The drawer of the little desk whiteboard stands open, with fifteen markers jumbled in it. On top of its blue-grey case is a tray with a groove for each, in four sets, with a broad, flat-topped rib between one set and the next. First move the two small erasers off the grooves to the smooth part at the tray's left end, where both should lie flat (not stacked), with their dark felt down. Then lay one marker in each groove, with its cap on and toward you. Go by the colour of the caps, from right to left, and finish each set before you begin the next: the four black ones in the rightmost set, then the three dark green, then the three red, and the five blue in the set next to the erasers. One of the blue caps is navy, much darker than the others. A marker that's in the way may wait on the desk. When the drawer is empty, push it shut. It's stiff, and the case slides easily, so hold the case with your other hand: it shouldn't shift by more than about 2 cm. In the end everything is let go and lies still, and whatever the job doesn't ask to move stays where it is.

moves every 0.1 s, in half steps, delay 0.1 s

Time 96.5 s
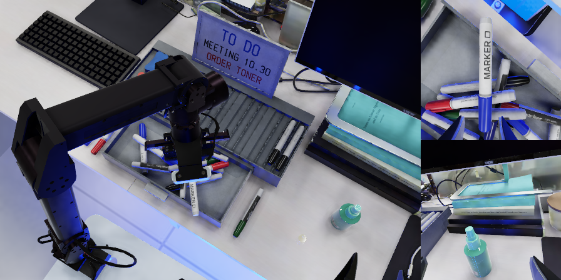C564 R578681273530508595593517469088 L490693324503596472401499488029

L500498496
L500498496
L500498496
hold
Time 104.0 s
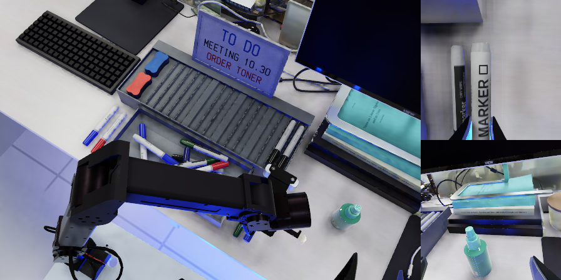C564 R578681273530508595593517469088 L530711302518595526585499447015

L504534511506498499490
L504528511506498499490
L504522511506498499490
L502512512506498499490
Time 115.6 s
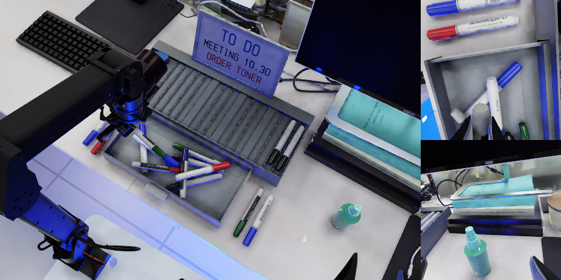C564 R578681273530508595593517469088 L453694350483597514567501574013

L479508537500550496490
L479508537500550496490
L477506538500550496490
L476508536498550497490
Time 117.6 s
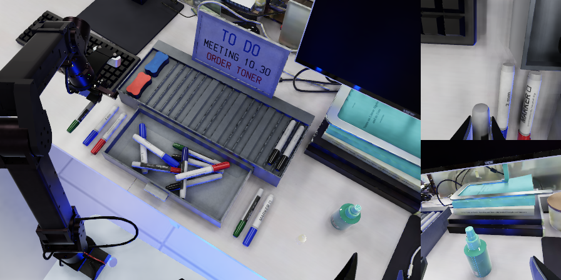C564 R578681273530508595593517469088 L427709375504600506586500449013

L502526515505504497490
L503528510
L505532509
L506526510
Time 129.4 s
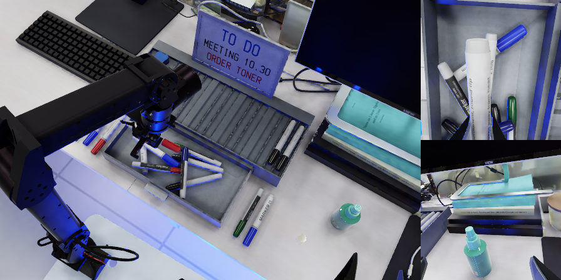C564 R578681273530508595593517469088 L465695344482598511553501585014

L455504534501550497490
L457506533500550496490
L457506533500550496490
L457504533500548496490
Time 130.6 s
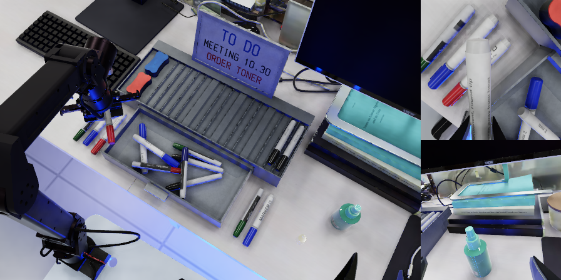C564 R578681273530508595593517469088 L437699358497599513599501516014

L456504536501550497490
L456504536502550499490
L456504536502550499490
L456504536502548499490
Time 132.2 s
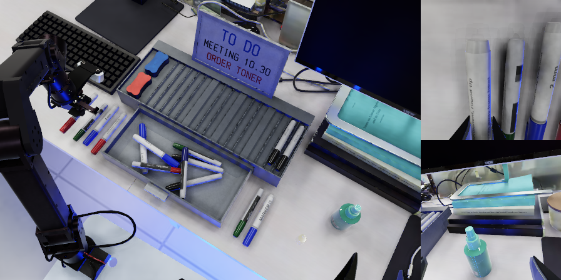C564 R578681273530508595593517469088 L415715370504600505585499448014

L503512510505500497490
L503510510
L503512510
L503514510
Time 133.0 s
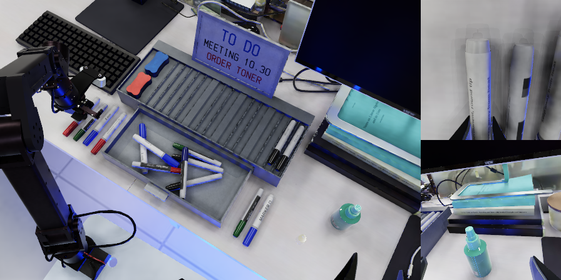C564 R578681273530508595593517469088 L415720370504600506585500448015

L504500507
L504500507
L504500507
L502500508
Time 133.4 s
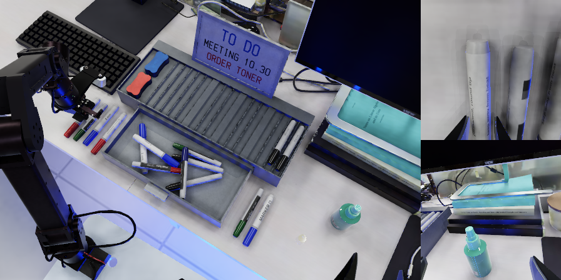C564 R578681273530508595593517469088 L415720371505600507585500448020

hold
hold
hold
hold
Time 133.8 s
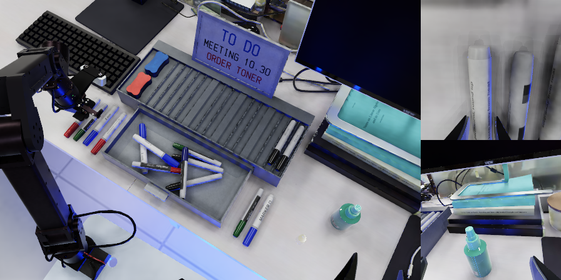C564 R578681273530508595593517469088 L415720372505600508585500447020

hold
L501472497500502500500
L503444494500504500500
L519444485500520500509
L533462477502536499509
L542482472499544498505
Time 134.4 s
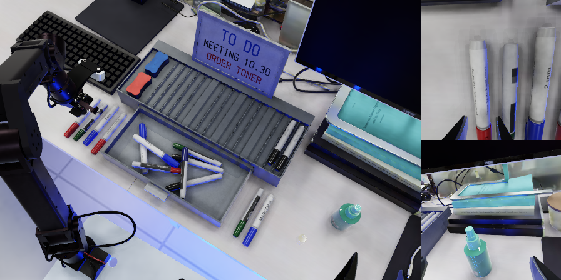C564 R578681273530508595593517469088 L417712370506599508580500439028

L543486474502546499500
L544486476502546499500
L543484474502548499500
L543486474501548497500
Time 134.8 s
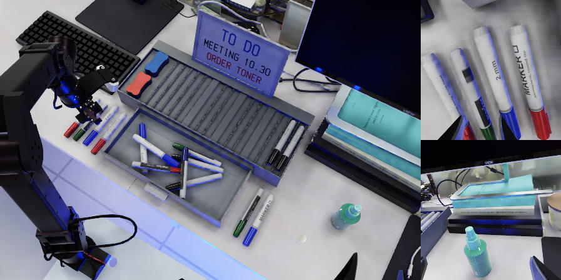C564 R578681273530508595593517469088 L425710365509599507559500419028

L543486474501546497500
L543486474501546497500
L543486474501546497500
L543486474499548498500
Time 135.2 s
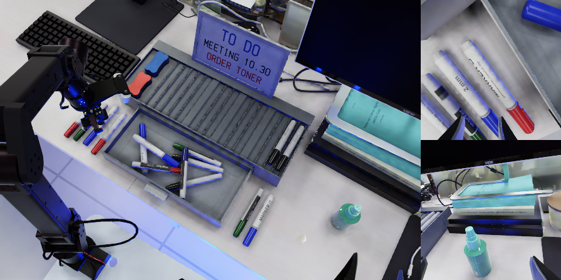C564 R578681273530508595593517469088 L433707361513599505534500406028

L543486474499548498500
L542486472498546497500
L543484474500546496500
L543486474500546496500
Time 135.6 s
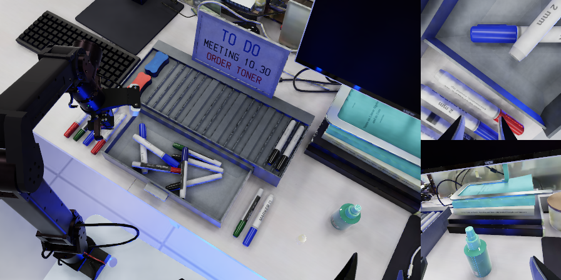C564 R578681273530508595593517469088 L441705357515599500506499400028

L543484474501546497500
L543486474501546497500
L543486474498546497500
L543488474498546497500
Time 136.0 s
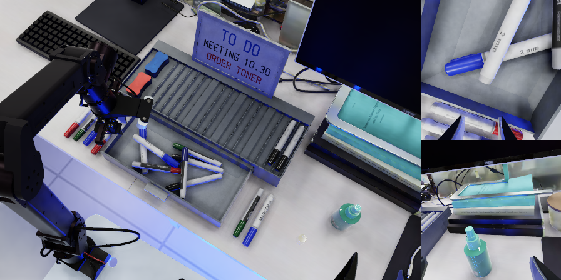C564 R578681273530508595593517469088 L449703353516599496478500403028

L542490472498546497500
L542492472498548497500
L542492472498546497500
L542494472496546497500
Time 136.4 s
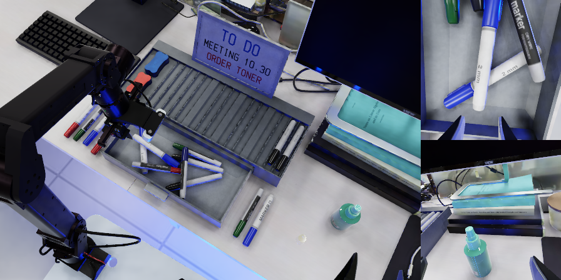C564 R578681273530508595593517469088 L456702348517598491451501413028

L542496472496546497500
L542496472496546497500
L542494472496546497500
L539494472495546498500
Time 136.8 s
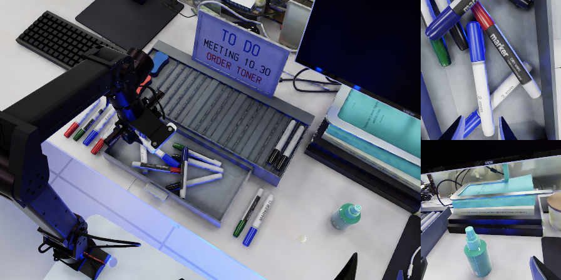C564 R578681273530508595593517469088 L464701344515598486428501430028

L539494472495546498500
L539496472496546500500
L539496472496546500500
L536496471496546500500
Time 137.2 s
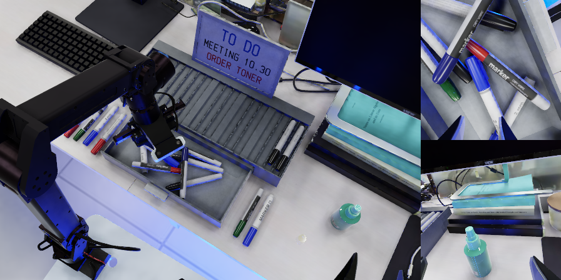C564 R578681273530508595593517469088 L471701340511597481413500450028

L535496472496546500500
L533496473497544502500
L527496478497538502500
L520496482497530504500
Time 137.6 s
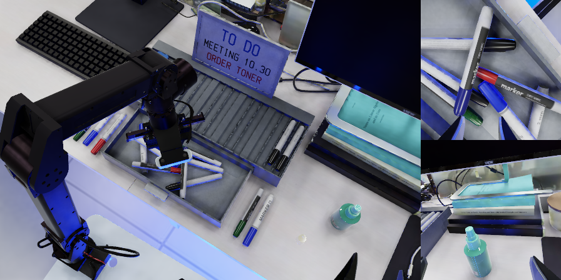C564 R578681273530508595593517469088 L480700335506597476402501479028

L512496484497524504500
L510498485497522504500
L509498488499520503500
L508498489499518503500
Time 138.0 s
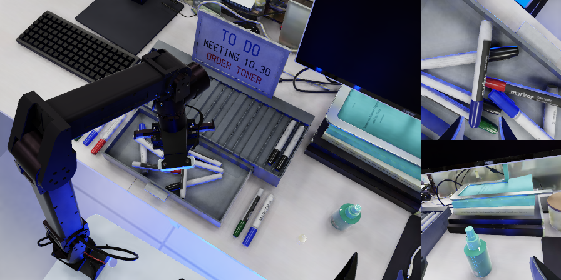C564 R578681273530508595593517469088 L483700333503597475400501492028

L508496489499516503500
L508498489497516504500
L506498490497512504500
L499498494497508504500
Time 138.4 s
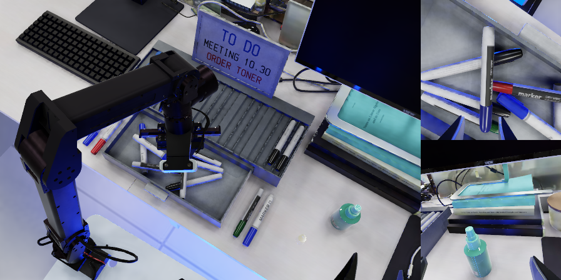C564 R578681273530508595593517469088 L485700332500597474400501501028

L495498496
L495498496
L495498496
L495500496
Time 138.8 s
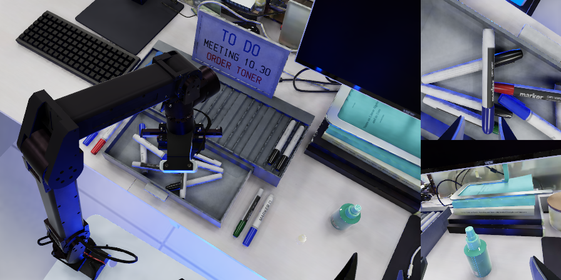C564 R578681273530508595593517469088 L485699332500596474400500502028

L496500497
hold
hold
hold
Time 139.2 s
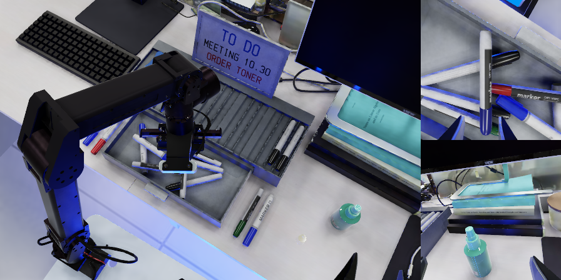C564 R578681273530508595593517469088 L485699332499596473400499502028

hold
L499520494
L500542488
L501554486499500498500
L505556488
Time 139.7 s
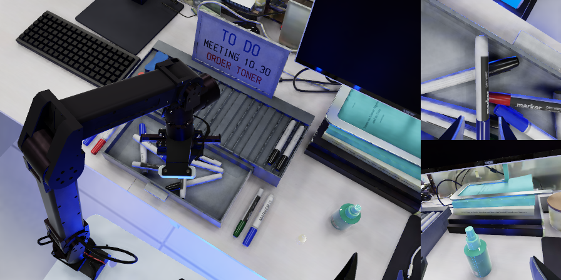C564 R578681273530508595593517469088 L484705329497596472400498504028

L506546490
L507536492
L506526494
L506522494
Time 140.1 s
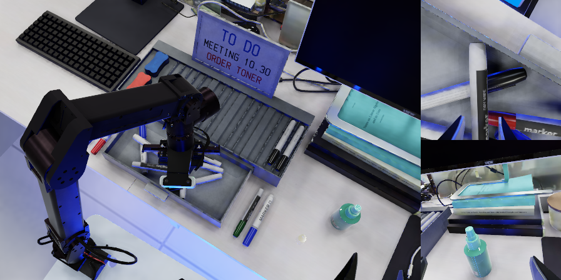C564 R578681273530508595593517469088 L484712328498596473400499504028

L505512497499498498478
L503504498499498498478
L503502498499498498489
L503502498499498498493
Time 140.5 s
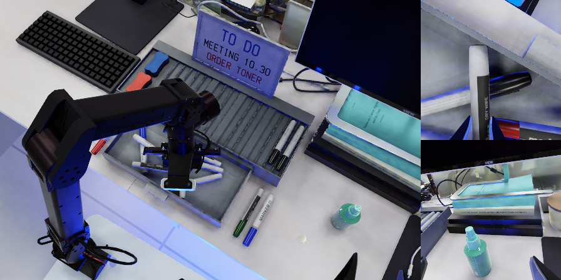C564 R578681273530508595593517469088 L484714327498596473400499504014

L503502498499498498493
L503500498499498498493
L503482498
L503462498
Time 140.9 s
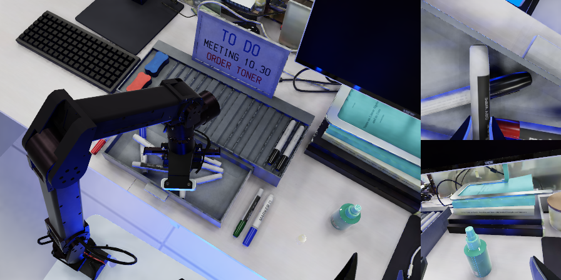C564 R578681273530508595593517469088 L485714327498596473400499504014

L494428501497494499490
L484404504498488501490
L473404508498478501490
L466416512498470501490
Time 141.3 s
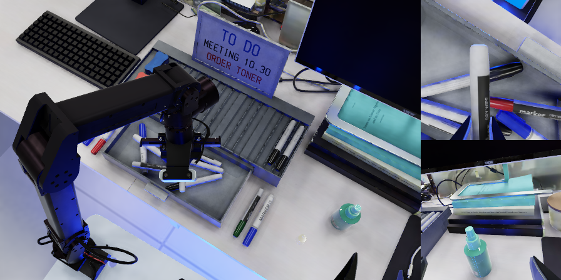C564 R578681273530508595593517469088 L484699329501596473400501497014

L473452506497478502490
L488478500497490502490
L497494495
L499496498
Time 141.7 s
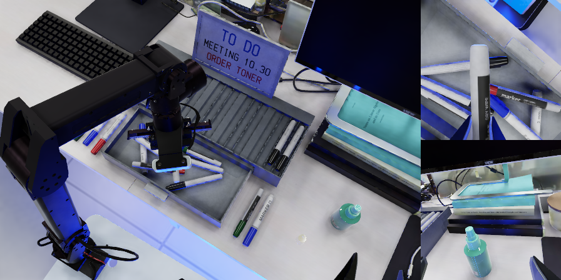C564 R578681273530508595593517469088 L481693330503596473401500488014

hold
hold
hold
hold
hold
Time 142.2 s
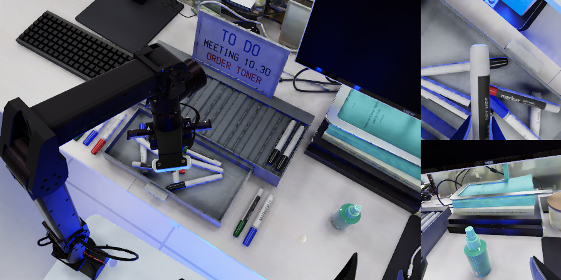C564 R578681273530508595593517469088 L480693330503596472401500488014

L490502508500490500490
L480504513500480500490
L467504523502468499490
L463504528503460498490
L459504529502456499490
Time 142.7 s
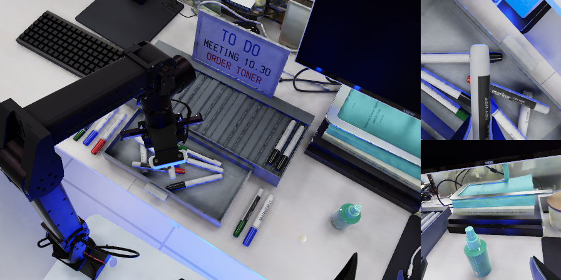C564 R578681273530508595593517469088 L475693333508596473405499470014

L459506529502456499490
L461504528502456499490
L462504530502456499490
L460504531502456499490
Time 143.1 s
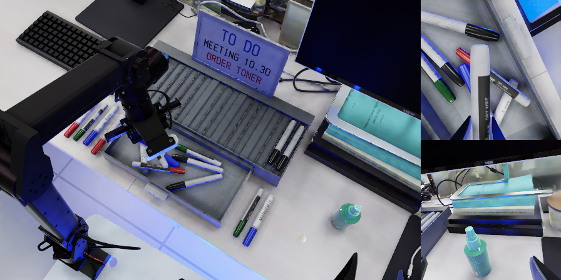C564 R578681273530508595593517469088 L467694339515596476417499444014

L460506531502454499490
L460506531502456499490
L460506531502456499490
L460504531502456499490
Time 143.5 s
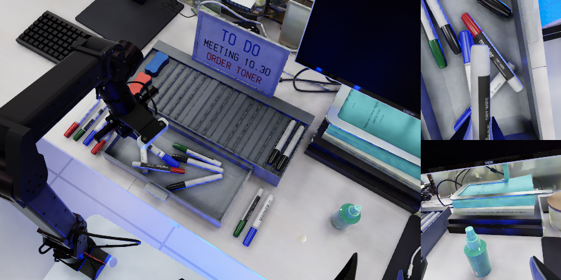C564 R578681273530508595593517469088 L458696344520596481436498423014

L460504531503456498490
L460504531503456498490
L458506532503454501490
L458506532502454499490
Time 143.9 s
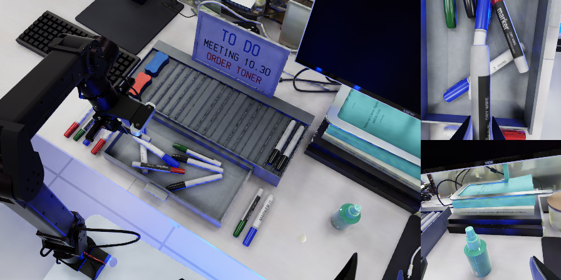C564 R578681273530508595593517469088 L450696350524596489461499408014

L458504532502454499490
L458504532502456499490
L458506532502456499490
L458508532502456499490
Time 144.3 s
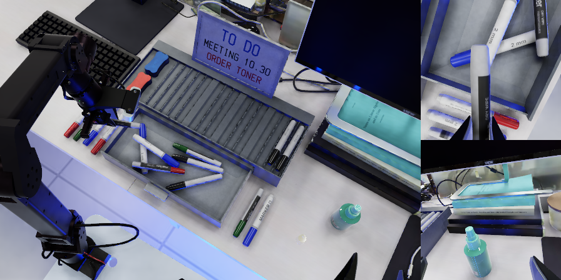C564 R578681273530508595593517469088 L442697355527596496489499401014

L458508532502456499490
L458506532502454499490
L457506533503454501490
L458506535503454501490
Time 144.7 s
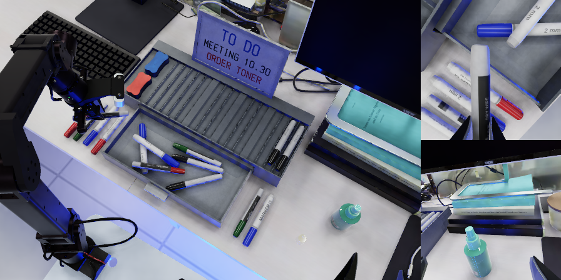C564 R578681273530508595593517469088 L433698360526596504517499402014

L456506536503454501490
L454506537503454501490
L452504538503454501490
L452504538503454501490
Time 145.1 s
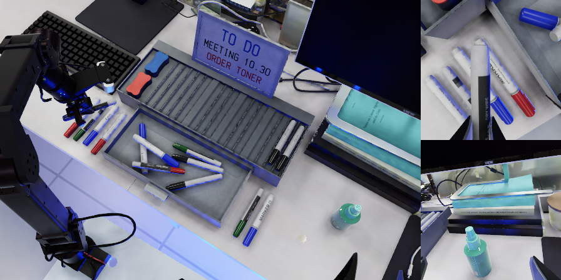C564 R578681273530508595593517469088 L426699365525596511545498411014

L451504536504454503490
L451504536502454503490
L450506537502454503490
L450506537502454503490
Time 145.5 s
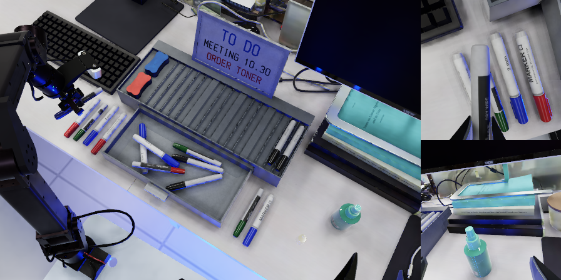C564 R578681273530508595593517469088 L418701371521596517568498427014

L447508536502454503490
L459534529504464503490
L470554521504476503490
L479558516502484503490
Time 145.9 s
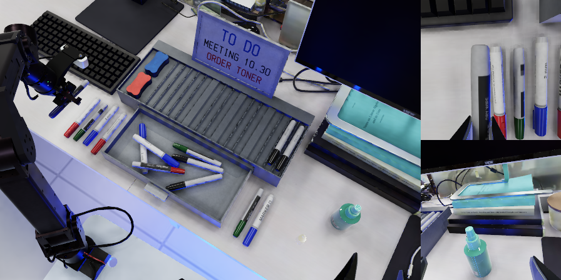C564 R578681273530508595593517469088 L411706375517597520583497444014

L484532516505490504490
L489526513505496504490
L491528509505500504490
L494532506
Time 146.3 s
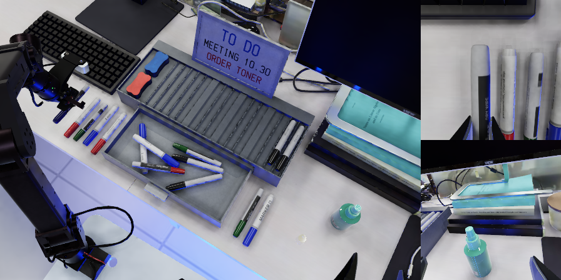C564 R578681273530508595593517469088 L410713376516596521585498447014

L492526507
L493520508
L495512507
L495510507
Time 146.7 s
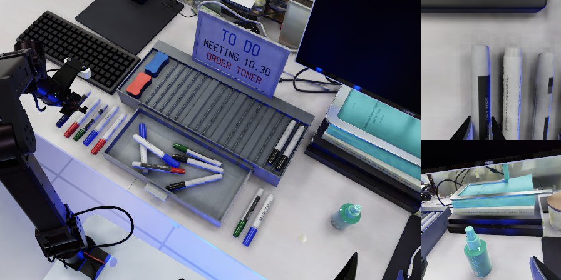C564 R578681273530508595593517469088 L410717376516596521585498447014

L494514506
L494518506
L494518506
L495510507
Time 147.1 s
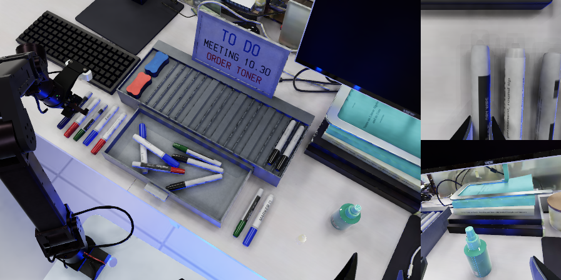C564 R578681273530508595593517469088 L410719376516596521585498447014

L496504505502500503514
L496502505502500503506
L496502505
L496502505
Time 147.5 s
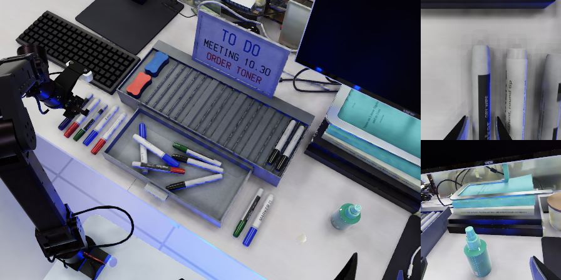C564 R578681273530508595593517469088 L410720376516596521585498447020

L494502506
L495502503
hold
hold
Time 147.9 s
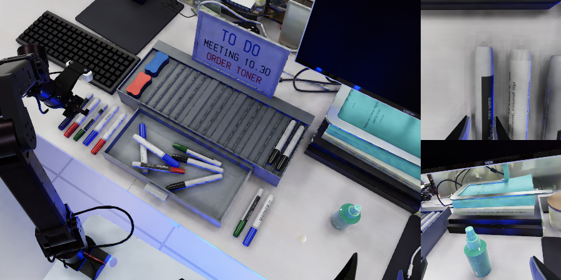C564 R578681273530508595593517469088 L409720376515596522585499447020

hold
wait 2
L502474495
L503448489
L527446474500508500509
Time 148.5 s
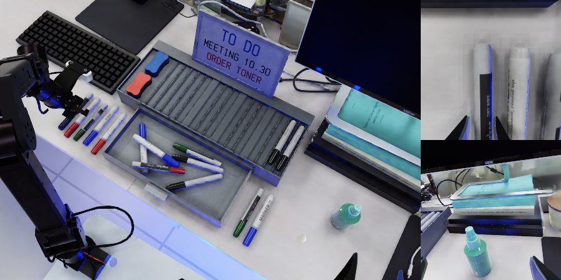C564 R578681273530508595593517469088 L409717376514597522585499447020

L547460460500514500509
L563476449497520499506
L542486468500514500500
L541488471500512500500
